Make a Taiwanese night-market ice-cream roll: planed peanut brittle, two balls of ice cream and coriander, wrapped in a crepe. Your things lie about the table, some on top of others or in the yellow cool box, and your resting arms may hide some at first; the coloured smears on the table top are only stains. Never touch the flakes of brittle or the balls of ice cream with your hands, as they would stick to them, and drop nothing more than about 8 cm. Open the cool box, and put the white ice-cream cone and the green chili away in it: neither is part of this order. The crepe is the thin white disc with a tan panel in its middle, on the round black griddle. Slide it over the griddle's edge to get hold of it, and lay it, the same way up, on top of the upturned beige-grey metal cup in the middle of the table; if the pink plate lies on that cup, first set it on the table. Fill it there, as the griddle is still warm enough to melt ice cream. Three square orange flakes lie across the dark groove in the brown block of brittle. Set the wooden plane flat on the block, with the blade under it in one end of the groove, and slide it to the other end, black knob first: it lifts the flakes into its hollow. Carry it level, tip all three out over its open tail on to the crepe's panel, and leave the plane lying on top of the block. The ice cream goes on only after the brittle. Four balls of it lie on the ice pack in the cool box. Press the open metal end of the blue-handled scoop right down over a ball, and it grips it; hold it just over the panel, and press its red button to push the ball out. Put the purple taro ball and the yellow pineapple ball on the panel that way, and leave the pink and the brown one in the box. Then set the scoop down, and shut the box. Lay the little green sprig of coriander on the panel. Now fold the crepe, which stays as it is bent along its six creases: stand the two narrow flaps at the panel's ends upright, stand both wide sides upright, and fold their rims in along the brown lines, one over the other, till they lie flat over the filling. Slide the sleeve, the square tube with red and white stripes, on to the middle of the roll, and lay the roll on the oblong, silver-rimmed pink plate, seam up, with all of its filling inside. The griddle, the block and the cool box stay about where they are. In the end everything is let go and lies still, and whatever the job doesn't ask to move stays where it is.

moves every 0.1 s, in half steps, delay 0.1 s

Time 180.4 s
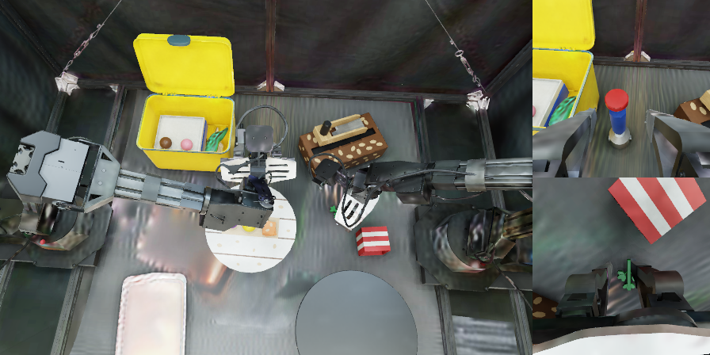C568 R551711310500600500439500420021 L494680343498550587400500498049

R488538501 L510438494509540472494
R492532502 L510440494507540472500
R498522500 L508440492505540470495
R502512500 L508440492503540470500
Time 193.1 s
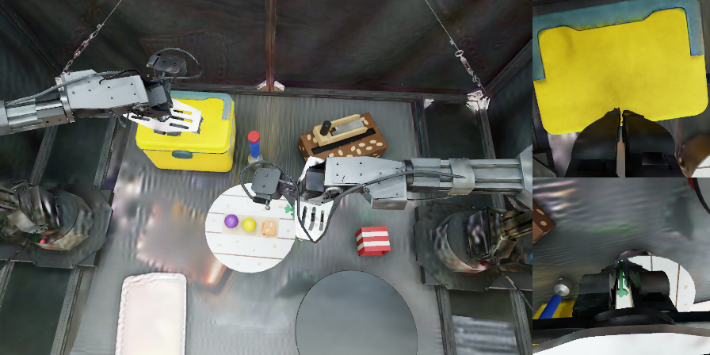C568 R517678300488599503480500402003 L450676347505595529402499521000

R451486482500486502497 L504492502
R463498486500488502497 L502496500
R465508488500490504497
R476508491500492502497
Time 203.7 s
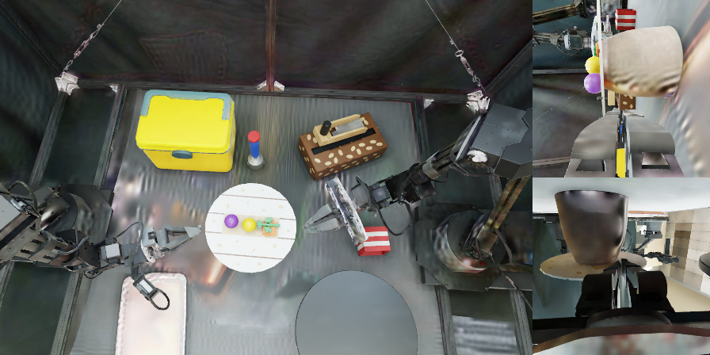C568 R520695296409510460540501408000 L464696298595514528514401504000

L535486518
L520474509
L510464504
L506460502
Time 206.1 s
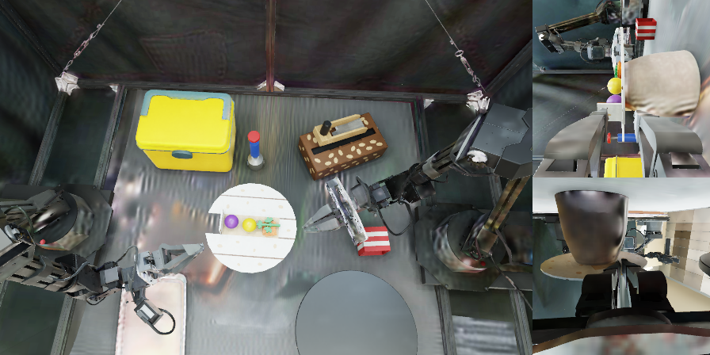C568 R520695296409510460540501408000 L466690287595501532502400499025

L522502509
L520500509
L516500507
L514502507
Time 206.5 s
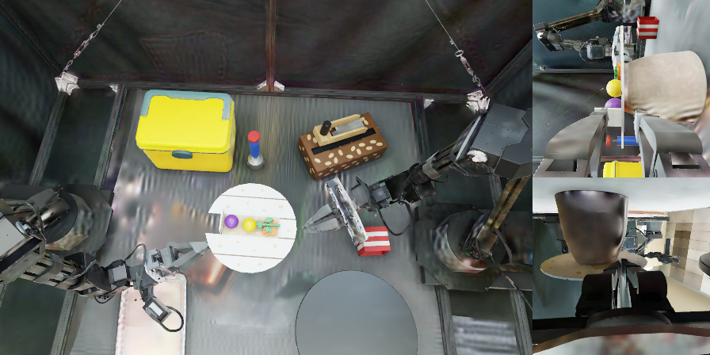C568 R520695296409510460540501408000 L470690288595501533501400499025

L516502509
L519502511
L516500509
L510500508
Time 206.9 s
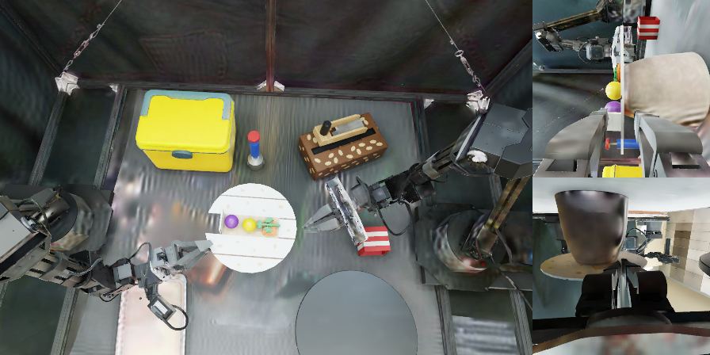C568 R520695296409510460540501408000 L472691289595501533501400500025

L506500504
L504500504
L502500504
L502500504
L502500504
L502500504
L502500504
L502500504
L502500504
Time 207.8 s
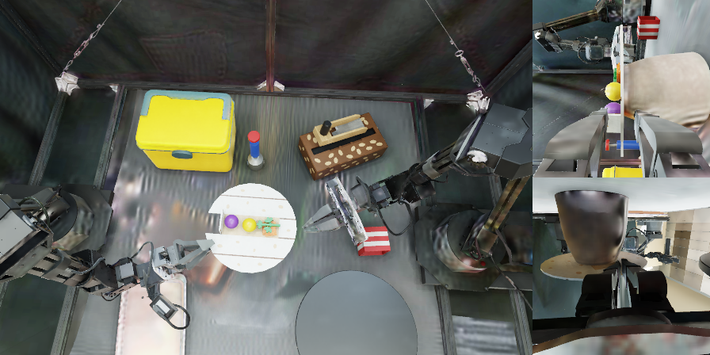C568 R520695296409510460540501408000 L473691289595501533501400499025

hold
hold
hold
L500500500500500500474
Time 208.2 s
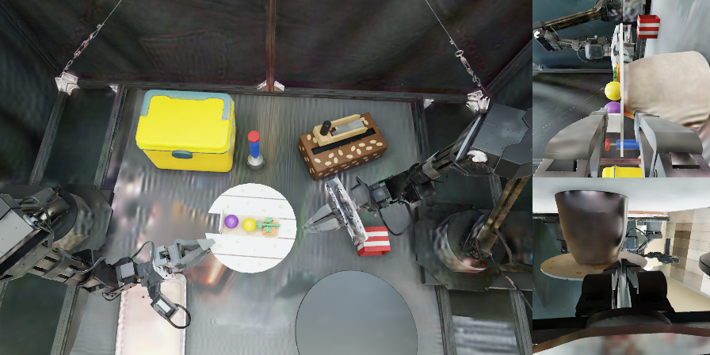C568 R520695296409510460540501408000 L473691289594501533501400500025

L500500500500500500474
R484498495 L500500500500500500487
R469498487
R463494482
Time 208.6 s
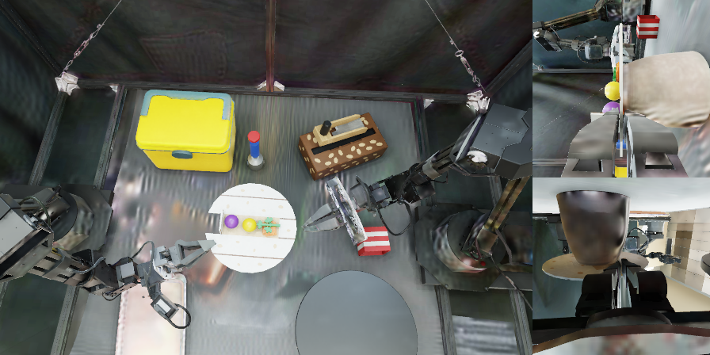C568 R519695296409510461539500408000 L473691289594501533501400500003

R461488482
R473476489
R486464495
R490456498
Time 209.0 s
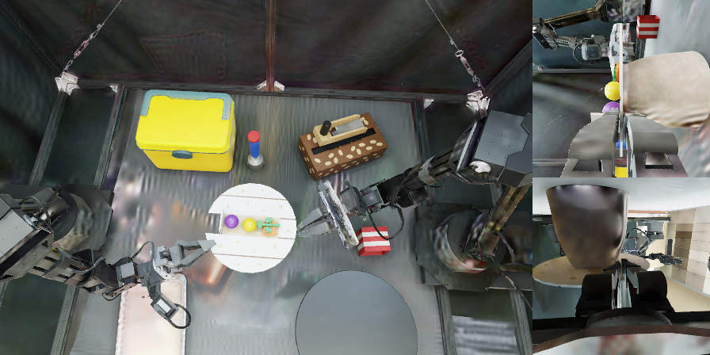C568 R515694294409511461540499408000 L473691289594501533501400500003

R490456498
R486458497
R480460497
R472464499
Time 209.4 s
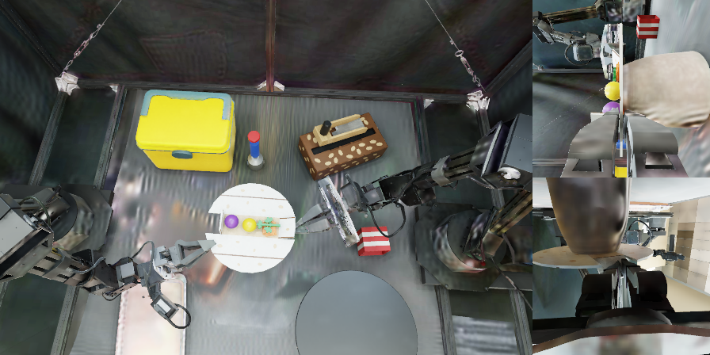C568 R514688294409511461539499408000 L473691289594501533501400500003

R468470498
R466474498
R464478500
R474484499
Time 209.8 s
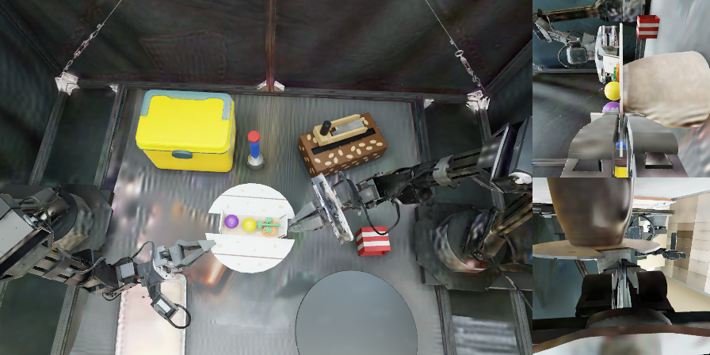C568 R510685294409512461540499408000 L473691289594501533501400500003

R484486499
R513490517502496500500
R538490536502494500500
R540490544504496500500
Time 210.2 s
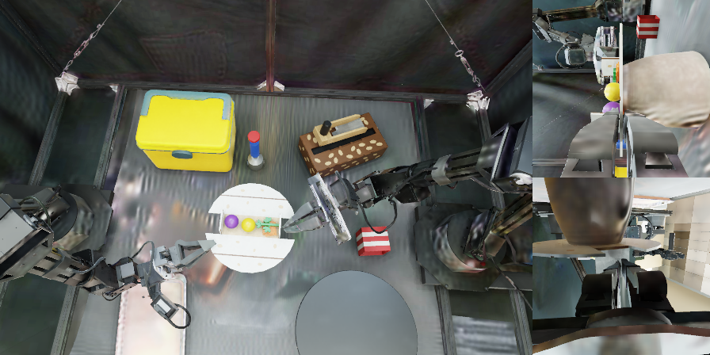C568 R510684295410512458542500409000 L473691289594501533501400500003

R541500552504494498500
R543510554504488496500
R532508546504490498500
R516526547504490496500
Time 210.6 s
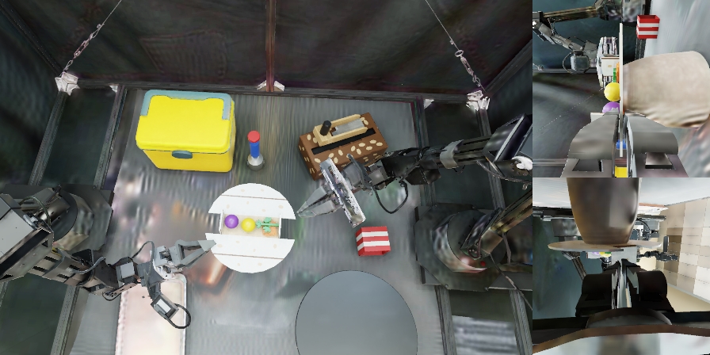C568 R518685303412515455546500411000 L473691289594501533501400500003

R506544544506484494500
R494558536506484494500
R481564529506486496500
R459546514504490498500
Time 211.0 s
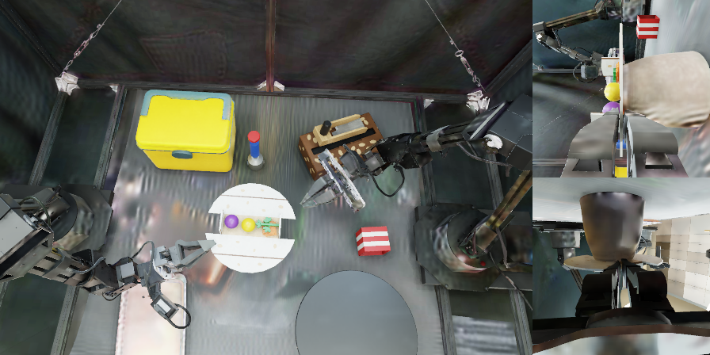C568 R519694310417520448553500415000 L473691289594501533501400500003

R442526507502494500500
R434508499
R436500497
R446496501
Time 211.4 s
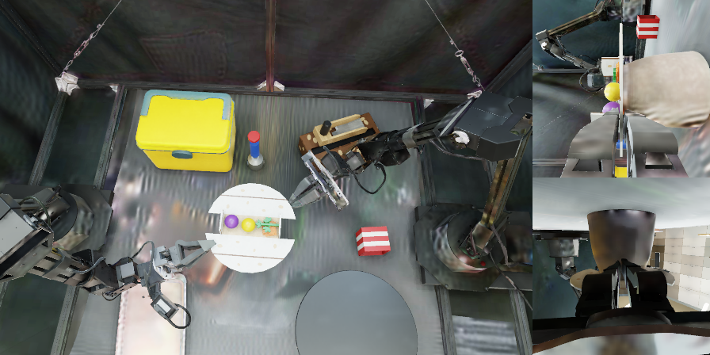C568 R511699311419521445556500417000 L473691289594501533501400500003

R464494504
R470492503
R470492503
R470492499
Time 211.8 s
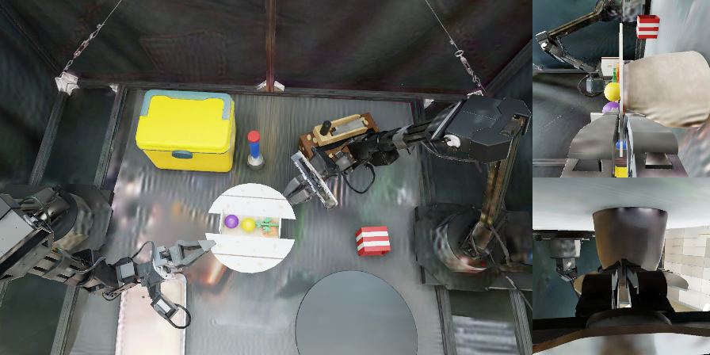C568 R506700311419521445556500417000 L473691289594501533501400500003

R472492499
R472492499
R472492501
R472492501
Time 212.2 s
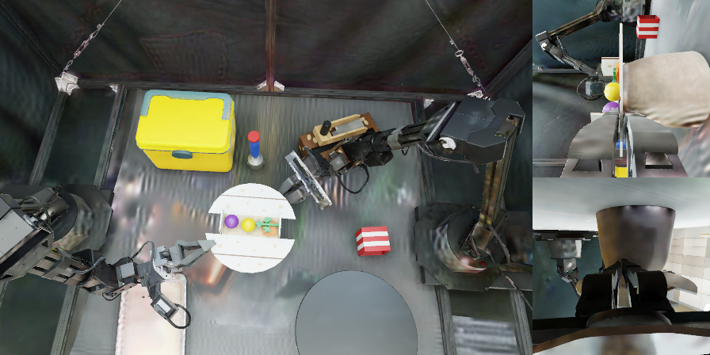C568 R502700311419521445556499417000 L473691289594501533501400500003

R478490501
R484490499
R488490501
R490490500
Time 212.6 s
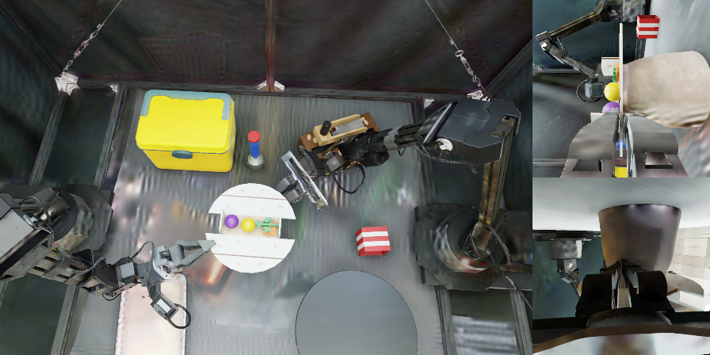C568 R500700311419521445556500417000 L473691289594501533501400500003

R490490500
R490490500
R490490500
R490490500
R490490500
R492492500
R494494500
R496494500
R498496500
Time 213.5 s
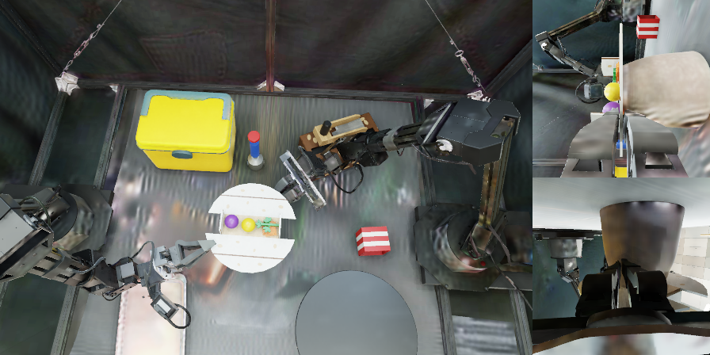C568 R499699311419521445556500417000 L473691289594501533501400500003

R498496500
R498496500
R498496500
R498496500
R498496500
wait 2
R500496500
R500496500
R500496500 L500498500484500501498
L500494500470500501498
L500492502458500502498
L500492500454500504498
L498490502454500504498
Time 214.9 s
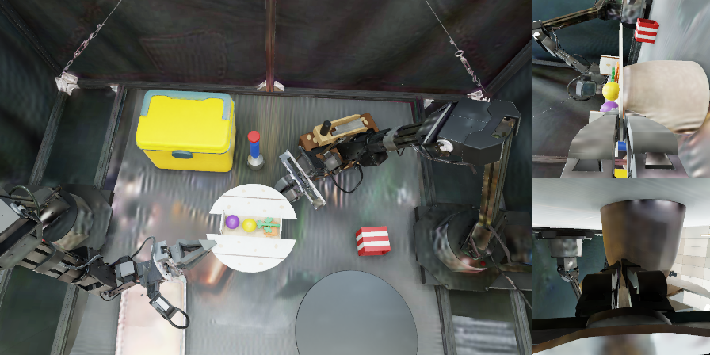C568 R499699311419521446556500417000 L474690289594507533502401516003

L496492504454500504498
R500484500 L496492504454502502498
R500468502 L496492504454502502498
R502462500 L496494504456502504498
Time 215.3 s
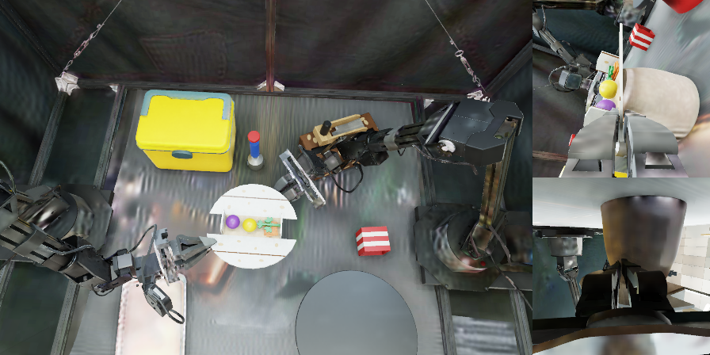C568 R499697311419521446556501417000 L474689289594517529503410543003

R502462500 L496494506456500504498
R502466500 L496494506456500504498
R502472498 L498494504456500504498
R502476494 L498494506456500504498
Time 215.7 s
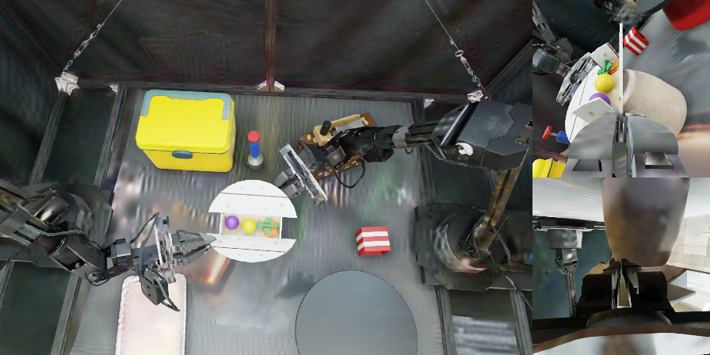C568 R499690311419521446556501417000 L474688290594526523505424565003

R502480492 L498496506456502504498
R501482488 L496496504458502504498
R501484488 L496496504458502504498
R501488486 L498496504458502504498
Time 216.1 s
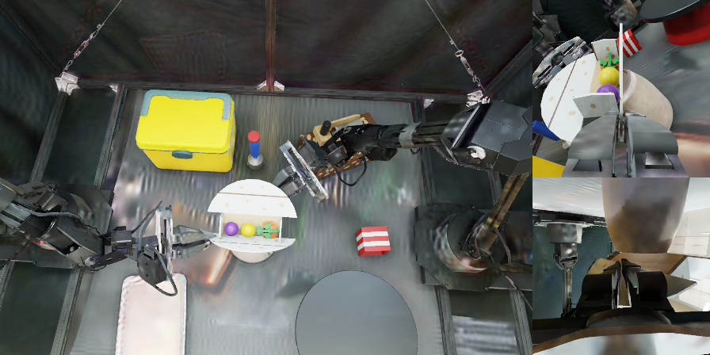C568 R499686311418520446555502417000 L473688291593533515506445583003

R501490486 L498498506458500504498
R501492484 L496498508458500504498
R501492482 L496498508458502504498
R501492480 L496498508460502504498
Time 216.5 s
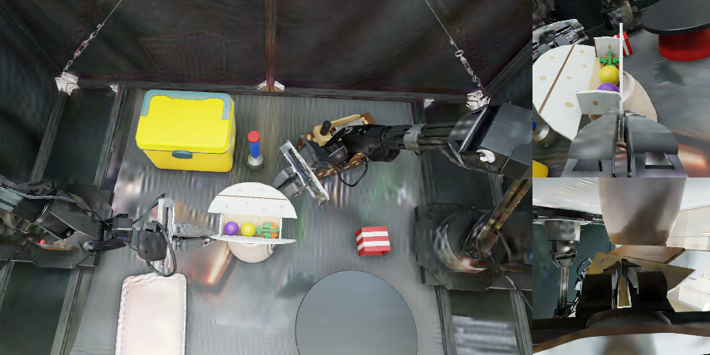C568 R499684309419521446556502417000 L473687291592538505507470595003

R501494480 L498500508460502504498
R501498480 L496502506464502504498
R501498480 L496502508468502504498
R501500482 L496500506478502503498
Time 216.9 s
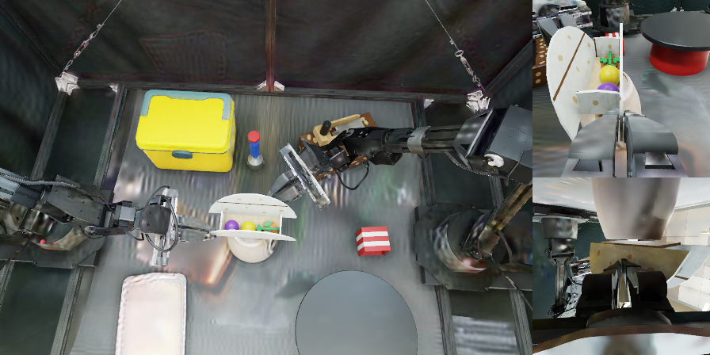C568 R499682306418521446556502417000 L474687292592539495506496600003

R501502480 L498500504490502502498
R501502480
R501502480
R501506486
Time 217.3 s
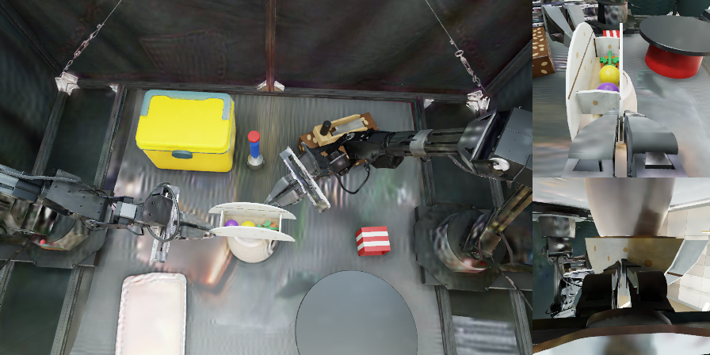C568 R498681304418521446555502417000 L473687293591540492507503600003

R502506492
R502506492
R502506492
R502506492
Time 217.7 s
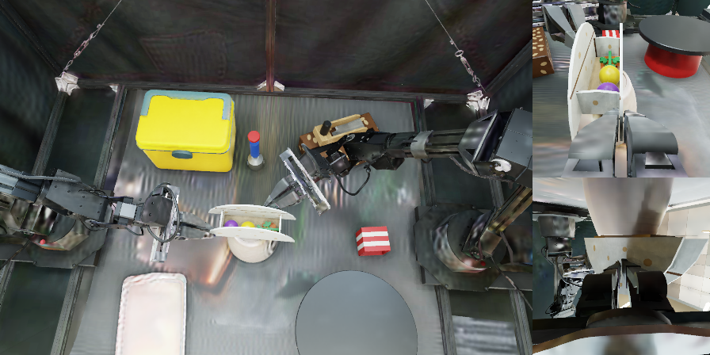C568 R498681303418520446555502417000 L473687292591540492508503600003

R502506492
R502506492
R502506492
R502506492
R502506492
R502504494
R500504494
R500504494
R500504494
R500504494
R500504494
R500504494
R500504494
R500504494
R500504496
R500502496
R500502496
R500502496
R500502496
R500500496
R500500496
R500500496
R500500496
R500500496
R498498510508508500500
R497494524516518499500
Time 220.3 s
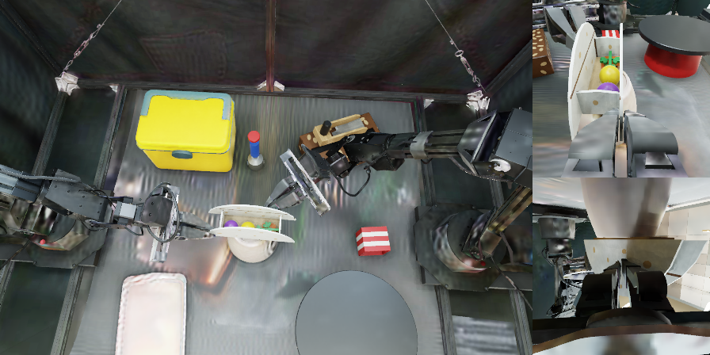C568 R498682303418521447555501416000 L473687292591540492508503600003

R497490526524530499500
R497486526528536499500
R495484524530538497500
R495482524530540495500
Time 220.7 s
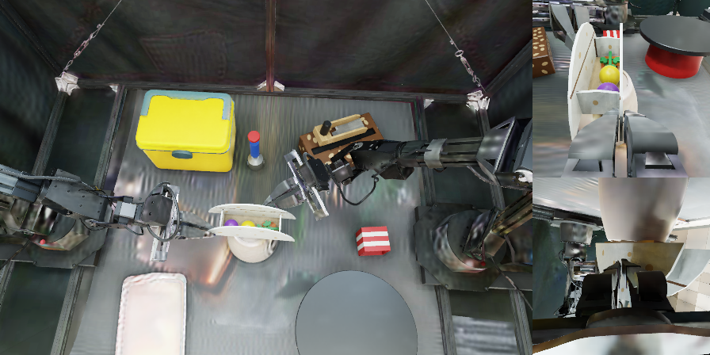C568 R498682305413528460545510411000 L473687293591540492507503600003

R495480522530540493500
R497480522528538491500
R497480522525538485500
R497482526523538481500
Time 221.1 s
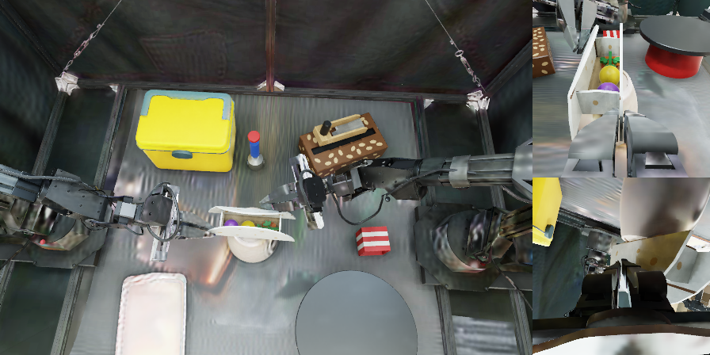C568 R497680306409540487525529408000 L473687293591540492507503600003

R495480524517538475500
R491476522511536473500
R491474520505534470500
R493474522500532466500
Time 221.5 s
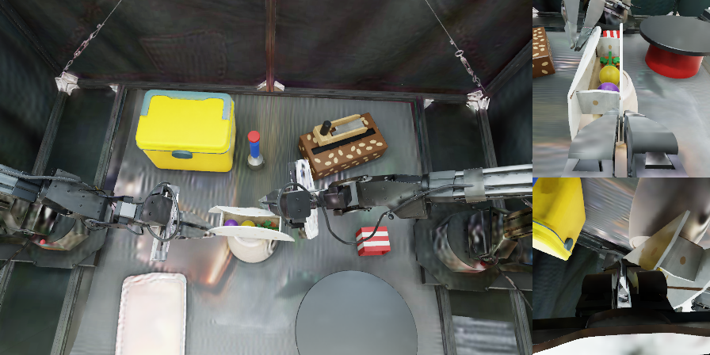C568 R496679306417555509514536408000 L473687293591540492507503600003

R493472524492530464500
R495478528486530463500
R495482528478526463500 L498502492
R495480528476522463500 L500500492
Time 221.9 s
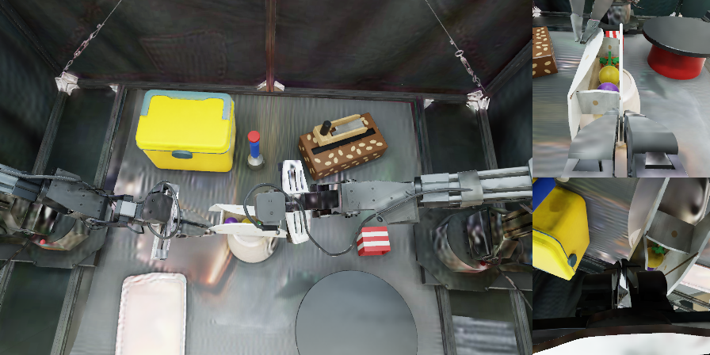C568 R495677305434573517511531406000 L473687294591540493506504600003

R495480528472518465500 L500500492
R498478534470516465500 L500500492
R498478536466512468500 L498502492
R498478538464508470500 L500500492
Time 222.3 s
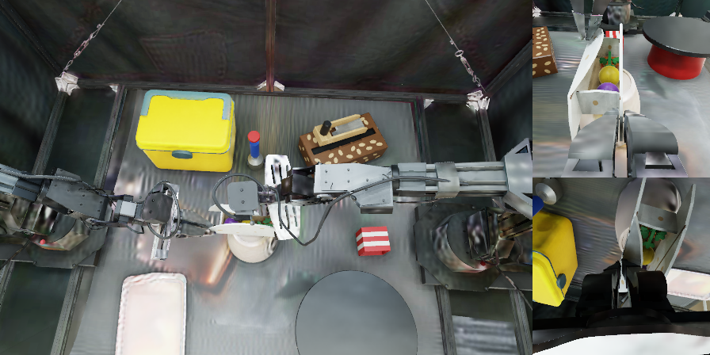C568 R494676304454588507513515402000 L473687294591540493506504600003

R498478536475508483500 L500500492
R498480538488510495500 L500500492
R500482534494510502500 L498502492
R500484536498508504500 L498502492
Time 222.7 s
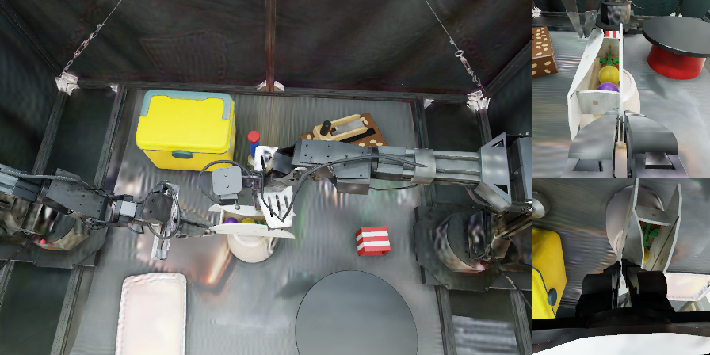C568 R494675304465593496514501401000 L473687294591540493506504600003

R500484538498508504500 L500500492
R500484538498510504500 L500500492
R500484538498510504500 L498502492
R500484538498510504500 L498502492
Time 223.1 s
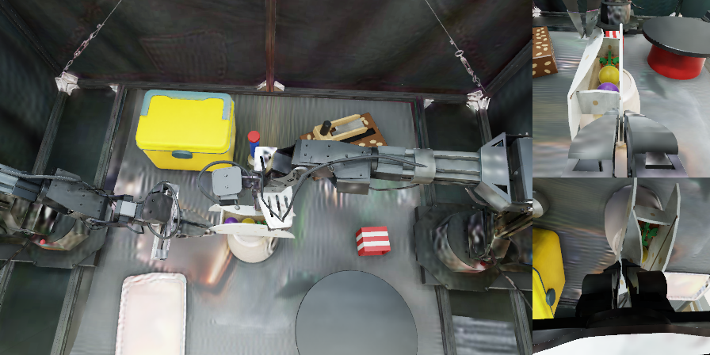C568 R494675303465593496514501401000 L473687294591540493506504600003

R500484538498510504500 L500500492
R500484538498510504500 L500500492
R500484540500510504500 L498502492
R500484540500510504500 L498502492
R500484538498510504500 L500500492
R500500500500500500500 L500500492
L498502492
R500498506 L498502492
R501494520498506502500 L500500492
R501494530498508502500 L500500492
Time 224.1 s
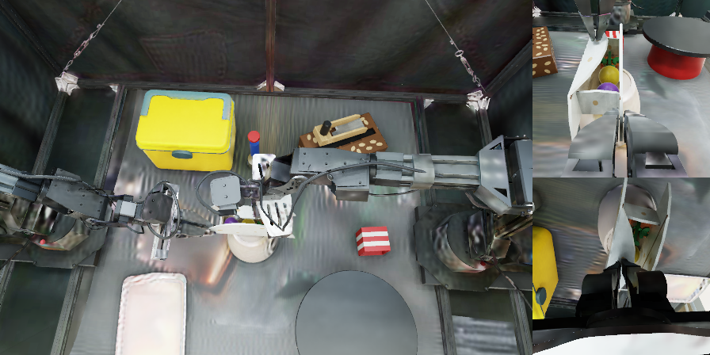C568 R494675300465594495517501402000 L473687294591540493506504600003

R503494530498508502500 L498502492
R501492530498508502500 L498502492
R501492530498508502500 L500500492
R503492530498508500500 L500500492
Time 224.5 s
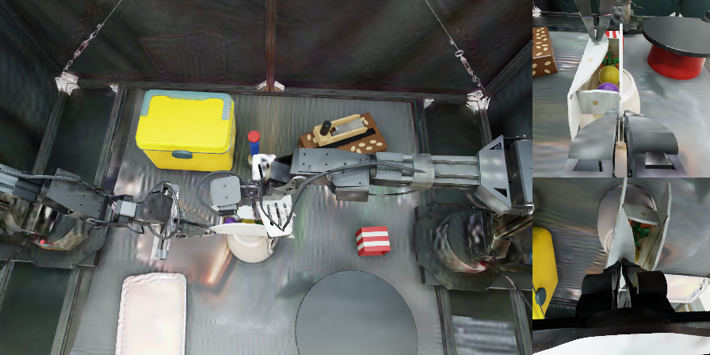C568 R494676300465594495517501402000 L473687294591540493506504600003

R503492530498508500500 L498502492
R501492530498508502500 L498502492
R501490530498508502500 L500500492
R501490530498508502500 L500500492
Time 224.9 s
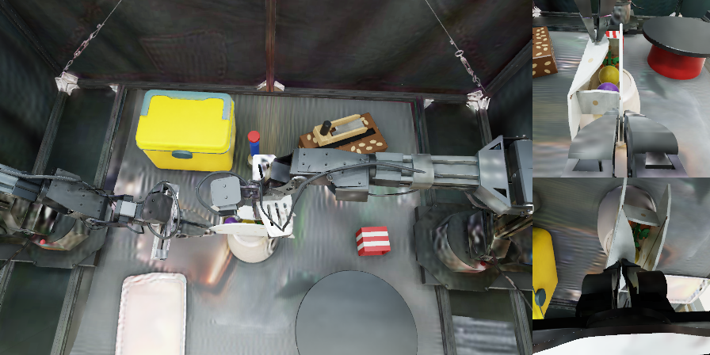C568 R494676300465594495517501402000 L473687294591540493506504600003

R499496526498508502500 L498502492
R497504520498508502500 L498502492
R499508518498508502500 L500500492
R499510518498508502500 L500500492
R501504522500508502500 L498502492
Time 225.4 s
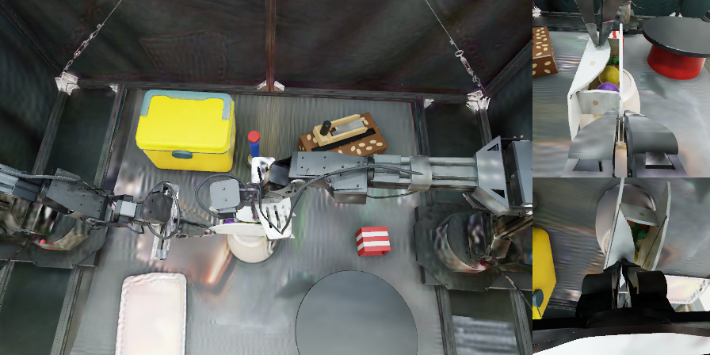C568 R493678299465594495517501402000 L473687294591540493506504600003

R501500526500508500500 L498502492
R501466528498512502500 L500500492
R502436532496516504500 L500500492
R499416526496518506500 L498502492
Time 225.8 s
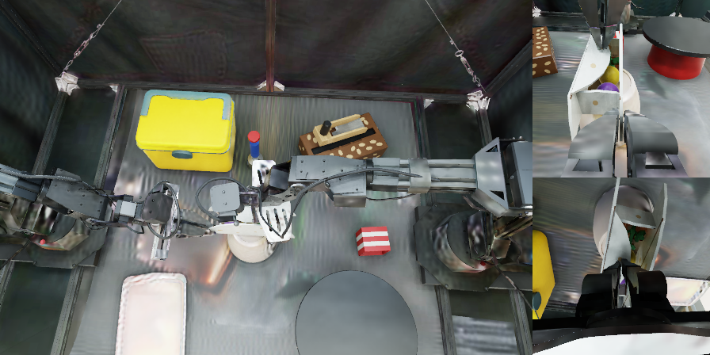C568 R493678298466594495516501401000 L473687294591540493506504600003

R499406518498518508500 L500500492
R496424496498514510500 L500500492
R495446478498508508500 L500500492
R495462488500506508500 L498502492
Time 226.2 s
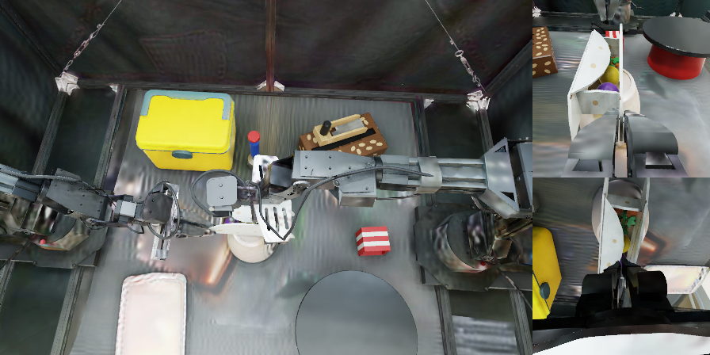C568 R493669295465594496510500401000 L473687294591540493506504600003

R496474494500506506500 L498502492
R494482502498508506500 L500500492
R494486502498508506500 L500500492
R494486510498508506500 L500500492
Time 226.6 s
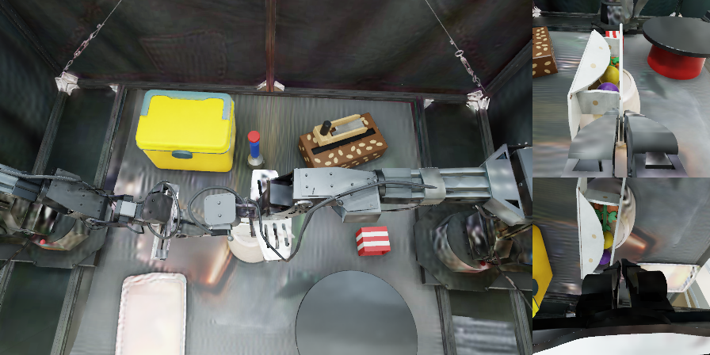C568 R493668289465593496511500401000 L473687294591540493506504600003

R497494520500508504500 L498502492
R499500528500508504500 L498502492
R499504530498508504500 L500500496
R499506530498508502500 L500500496
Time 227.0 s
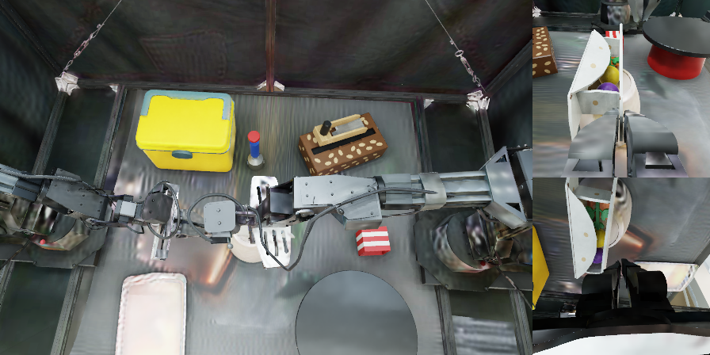C568 R492669287463593496512501401000 L473687294591540493506504600003

R499504530498508502500 L498502494
R499506530498508502500 L498502494
R499502530498508502500 L500500494
R497496530498508502500 L500500496
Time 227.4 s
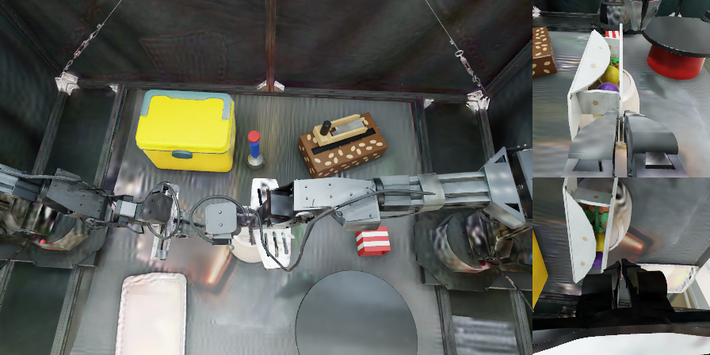C568 R492672287463593496511500401000 L473687294591540493506504600003

R497494530498508502500 L500500496
R497494530498508502500 L498502494
R499492530498508502500 L500500494
R499492530498508502500 L500500494
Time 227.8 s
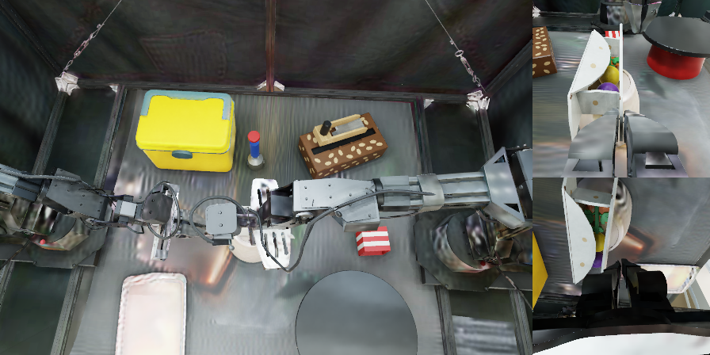C568 R492672287463593496511500401000 L473687294591540493506504600003

R499492530498508502500 L500500496
R499492530498508502500 L498502496
R499490530498508502500 L500500494
R499490530498508502500 L500500494
R499490530498508502500 L500500494
R499490530498508502500 L498502496
R499490530498508502500 L500500496
R499490528500508502500 L500500496
R499490524500506502500 L500500494
R499490512 L500500494
R498490506 L500500494
